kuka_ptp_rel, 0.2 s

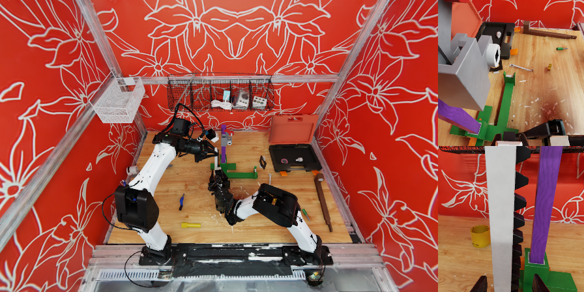R joints 64 127 59 68 56 -1, 344 77 125, 99 13 2, 13 -99 1, 38. L joints -13 95 91 -52 53 53, 348 81 270, 14 -85 -50, -99 -14 -3, 16. Camera -138 59 881, 65 1 -76, 0 -100 -1

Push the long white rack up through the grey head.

R: GRIP(38.3)
L: PTP_REL {A1 0.01, A2 0.06, A3 0.09, A4 -0.08, A5 0.00, A6 0.02}
L: GRIP(0.0)
